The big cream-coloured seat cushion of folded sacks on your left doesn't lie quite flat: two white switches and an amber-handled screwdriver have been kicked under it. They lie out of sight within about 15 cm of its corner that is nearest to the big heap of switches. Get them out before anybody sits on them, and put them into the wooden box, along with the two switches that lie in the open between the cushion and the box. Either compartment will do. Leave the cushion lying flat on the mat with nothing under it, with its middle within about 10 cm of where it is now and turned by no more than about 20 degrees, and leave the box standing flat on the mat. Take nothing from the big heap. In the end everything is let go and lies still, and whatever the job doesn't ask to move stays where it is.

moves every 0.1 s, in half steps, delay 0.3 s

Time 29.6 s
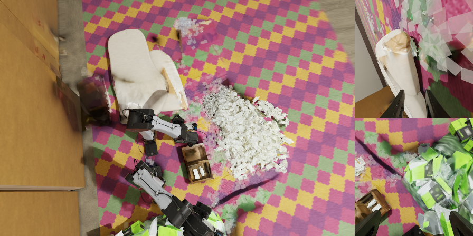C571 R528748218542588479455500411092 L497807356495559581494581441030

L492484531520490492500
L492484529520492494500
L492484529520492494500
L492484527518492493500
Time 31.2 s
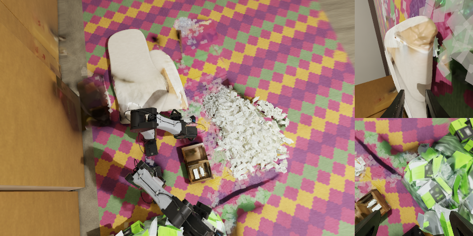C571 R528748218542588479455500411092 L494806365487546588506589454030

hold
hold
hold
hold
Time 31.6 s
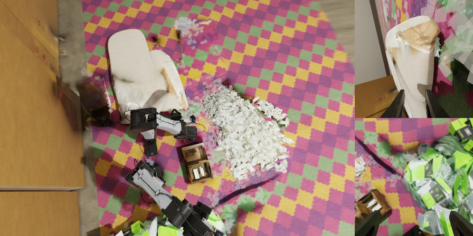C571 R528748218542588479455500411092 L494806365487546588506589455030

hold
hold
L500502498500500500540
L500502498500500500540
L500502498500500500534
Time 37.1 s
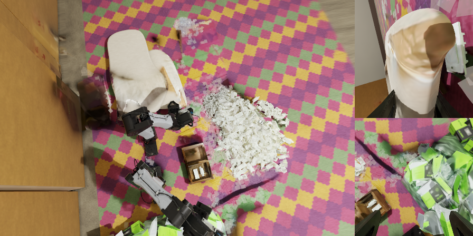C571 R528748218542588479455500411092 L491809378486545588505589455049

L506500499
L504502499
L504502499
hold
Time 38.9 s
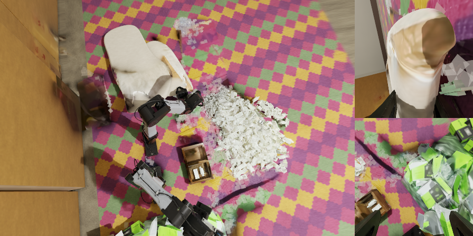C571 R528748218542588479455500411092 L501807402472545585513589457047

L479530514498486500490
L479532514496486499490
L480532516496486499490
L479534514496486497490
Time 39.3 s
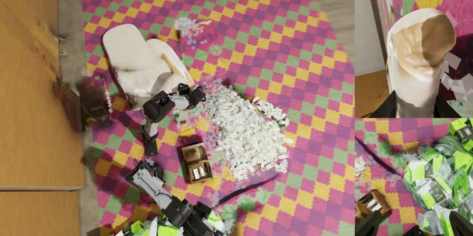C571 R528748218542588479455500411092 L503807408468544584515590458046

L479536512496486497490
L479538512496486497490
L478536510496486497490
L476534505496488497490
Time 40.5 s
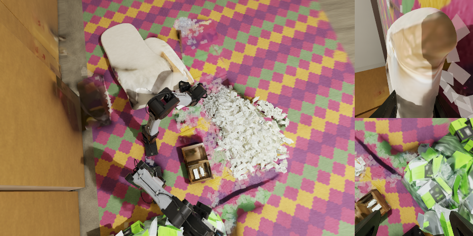C571 R528748218542588479455500411092 L503810412462543582516590459046

L497512495497500493490
L499512496
L499510496
L502506498
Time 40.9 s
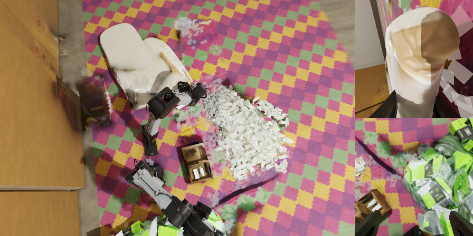C571 R528748218542588479455500411092 L501811412460544581517590460046

L504504499
L506504499
L506502499
L506502499
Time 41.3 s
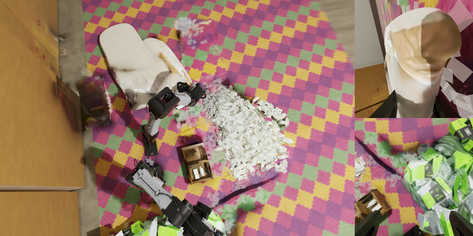C571 R528748218542588479455500411092 L500812412460544580517590459046

L506502499
L506500499
L506500499
L504500499
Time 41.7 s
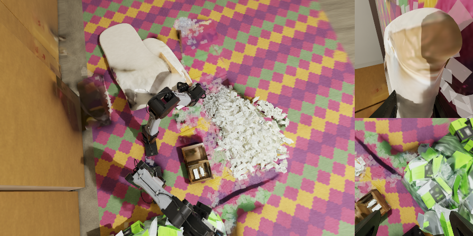C571 R528748218542588479455500411092 L500812412460544580518590459046

L504500499
L504500499
L504500499
L504498499
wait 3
L510498502500500500490
L516498503500498500490
L519498506500496500490
L527496510
L531500510502494500490
L531502510504494501490
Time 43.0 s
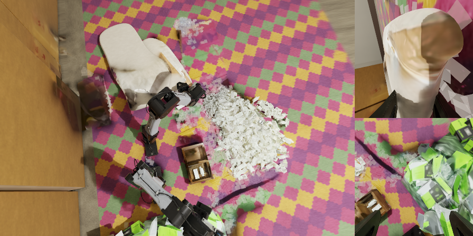C571 R528748218542588479455500411092 L500812412460546580519589458046

L527502510506496499490
L522502504506498499490
L520498504
L520498504
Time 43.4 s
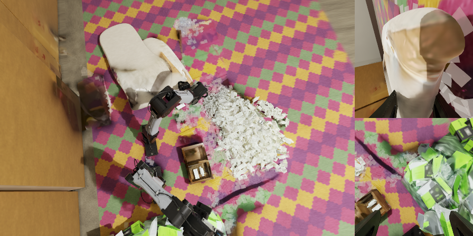C571 R528748218542588479455500411092 L502812413458547578519588458046

L520498504
L520498504
L516496503
L512496502
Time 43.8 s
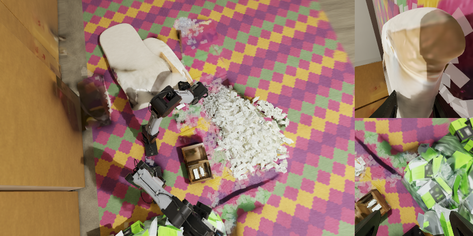C571 R528748218542588479455500411092 L502813413457546578520589458046

L508494502
L508494502
L506494501
L504496501
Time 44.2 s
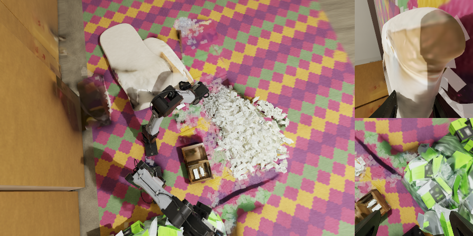C571 R528748218542588479455500411092 L503813413457546578521589459046

L504496501
L502496500
L502496500
hold
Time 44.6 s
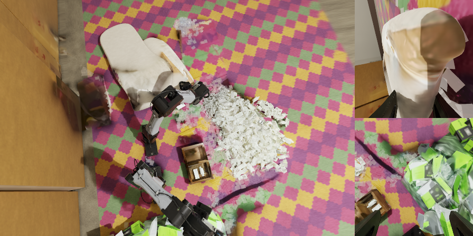C571 R528748218542588479455500411092 L504813413457545578521589460046

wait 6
L498498502500500502540
L498498502500500502540
L495496503502498502536
L478482506510494512509
L473486503509494514505
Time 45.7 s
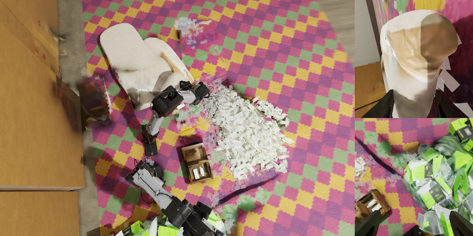C571 R528748218542588479455500411092 L507815412462551577524586455084

L473488503507494514500
L473490501505494513500
L478494500504496511500
L481500502489498502500
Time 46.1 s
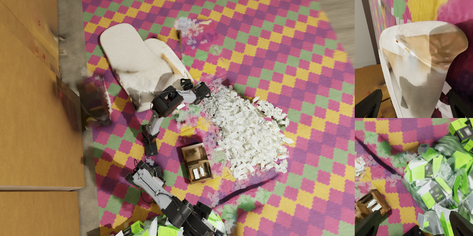C571 R528748218542588479455500411092 L508814413462550578525587456092

L480506506473498494500
L481508512462498484500
L498502520461500470500
L515494495465500470500
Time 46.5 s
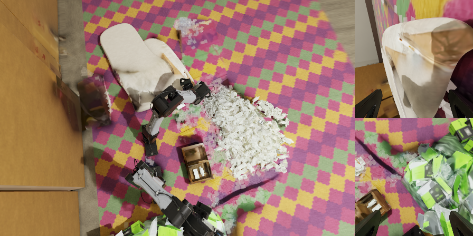C571 R528748218542588479455500411092 L504814413458551575521586454092

L531484470469502473500
L543446462470502467500
L550410465470500459500
L548410463474500450500
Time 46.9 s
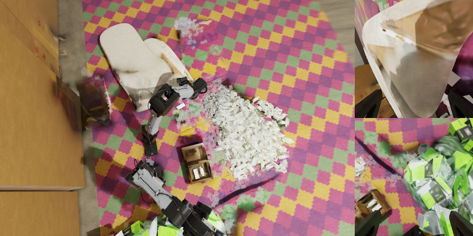C571 R528748218542588479455500411092 L501815411460568562527573437092

L542432455472500445500
L523474435466500448500
L515498427463502450500
L507512416461502451500
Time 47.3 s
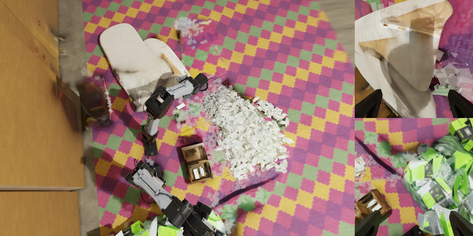C571 R528748218542588479455500411092 L504805405469580551534560428092

L501520406458504455500
L508516432468504465500
L508512438470504467500
L508512440472504468500
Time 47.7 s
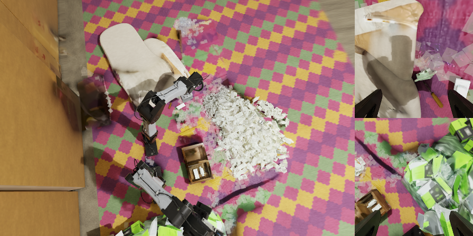C571 R528748218542588479455500411092 L504803395487592538545540420092

L504510440472504468500
L509506447475506470500
L511504455479506473500
L512504460482506476500
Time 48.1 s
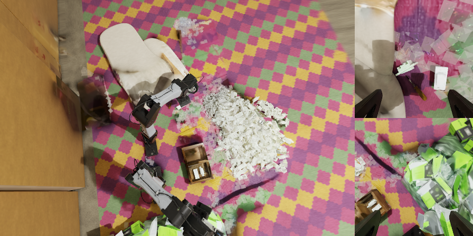C571 R528748218542588479455500411092 L503806387498597526549523416092

L511502466486506479500
L513500468488506479500
L510498469488504481500
L508500471488504481500
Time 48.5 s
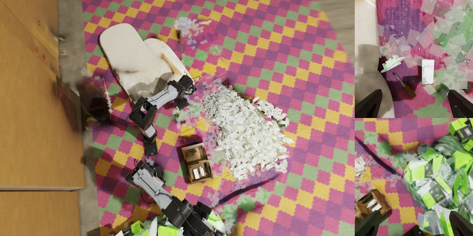C571 R528748218542588479455500411092 L502807381507598518550512414092

L509498475487504483500
L510498480491504486500
L511496484493504486500
L509496486494504489500
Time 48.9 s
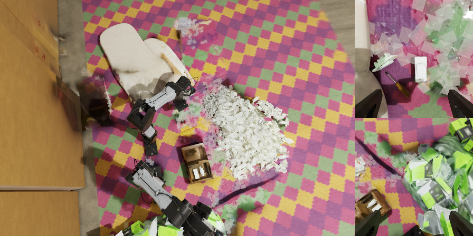C571 R528748218542588479455500411092 L502807378512598514550506414092

L509496487496504491500
L509496487496504491500
L508498491495502493500
L505498495497502493500
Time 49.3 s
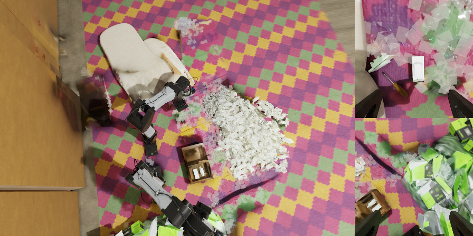C571 R528748218542588479455500411092 L502807377514598512550503413092

L503500496
hold
hold
hold
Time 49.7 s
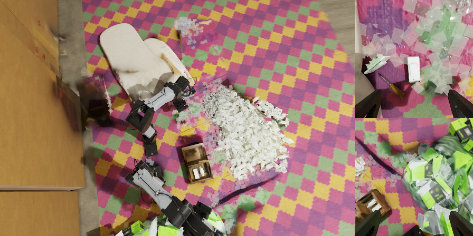C571 R528748218542588479455500411092 L503807376518598510549500413092

hold
L501522504500498502461
L503544505500496502461
L502558502497496504481
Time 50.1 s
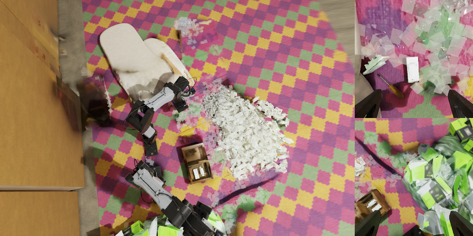C571 R528748218542588479455500411092 L503807376519598510549499413092

L498562498494496507500
L497554495494494507500
L496538497495494505500
L496532497495494505500
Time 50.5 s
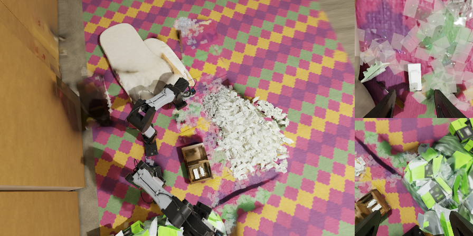C571 R528748218542588479455500411092 L505813377521597512549501413054

L498532500495496505500
L496534497495496505500
L495534495494496507500
L497532495495496505500
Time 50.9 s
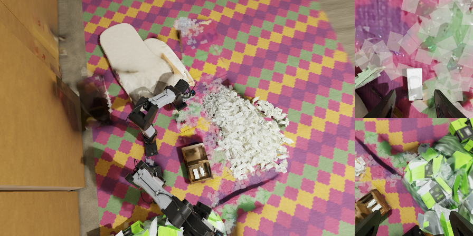C571 R528748218542588479455500411092 L505817378521597512549500413054

L496532497495494505500
L497530495495494505500
L495524495495496505500
L495518495497496505500
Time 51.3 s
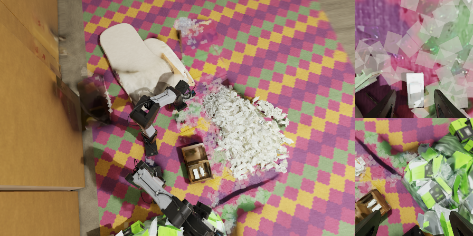C571 R528748218542588479455500411092 L505820378521597512550500413054

L495514495497496505500
L495514495497496505500
L496514497497496505500
L496514497497496505500
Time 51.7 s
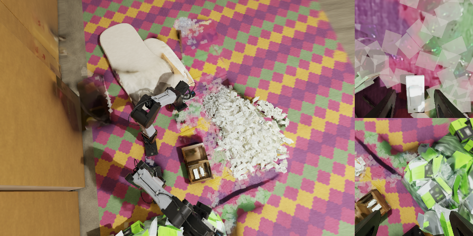C571 R528748218542588479455500411092 L505821378521597512550500414054

L496512497497498505500
L498506500
hold
hold
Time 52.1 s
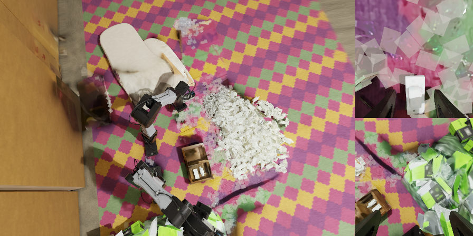C571 R528748218542588479455500411092 L505823378519598511552499414054

hold
hold
hold
L502498500500500500460
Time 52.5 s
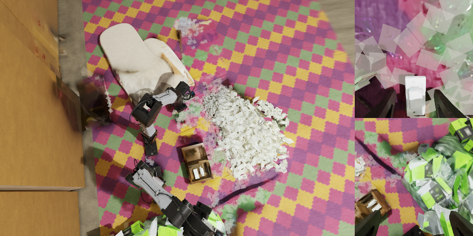C571 R528748218542588479455500411092 L504823377518598511552500415054

L502496500500500500460
L502496502500500500468
L502498502500500500479
L503496505500500498479
L503496505500500498479
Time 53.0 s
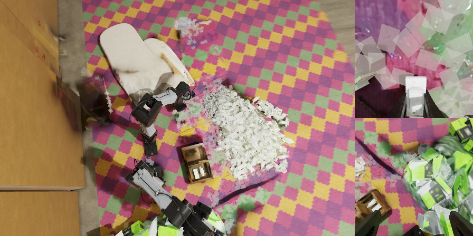C571 R528748217542588479455500411092 L504823377518598511552500414022

L504456501
L504416499500504498490
L513394484505518495490
L526388473513532488490
L528412453510544490490
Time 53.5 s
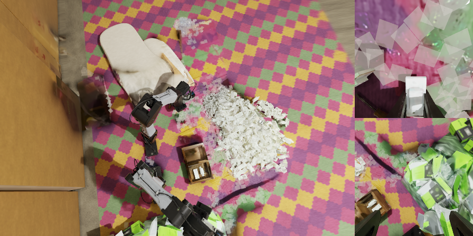C571 R528748217542588479455500411092 L503821376515599507552498414022

L526436442508550491490
L525456436504554491490
L524464433504554491490
L523474429502556490490
